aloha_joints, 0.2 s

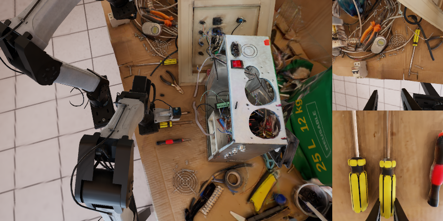R joints 67 110 68 -44 16 75, 177 74 20, 27 -5 -96, -15 -99 1, 19. L joints 40 68 77 -75 0 42, 195 392 250, 32 26 -91, 0 -96 -27, 35. Camera 146 -170 817, 10 34 -94, 96 -28 0
[0.692, 1.189, 1.341, -1.304, 0.003, 0.731, 0.37, 1.170, 1.927, 1.186, -0.766, 0.274, 1.309, 0.20]

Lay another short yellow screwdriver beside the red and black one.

[0.692, 1.189, 1.341, -1.304, 0.003, 0.731, 0.37, 1.177, 1.907, 1.166, -0.760, 0.299, 1.314, 0.00]
